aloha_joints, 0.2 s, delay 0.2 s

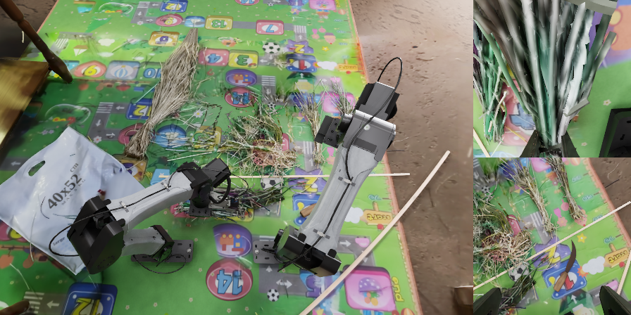R joints -28 75 101 -85 -1 0, 240 -323 339, 46 -23 -86, -45 -89 -1, 92. L joints -46 74 46 -64 0 47, 129 65 82, -1 2 -100, -100 6 1, 19. Camera -117 -45 915, 47 0 -88, 1 -100 0
[-0.809, 1.288, 0.809, -1.111, -0.003, 0.821, 0.21, -0.483, 1.307, 1.762, -1.485, -0.012, -0.008, 1.00]

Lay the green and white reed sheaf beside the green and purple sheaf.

[-0.915, 1.339, 0.703, -0.958, -0.001, 0.750, 0.00, -0.483, 1.307, 1.762, -1.485, -0.012, -0.008, 1.00]
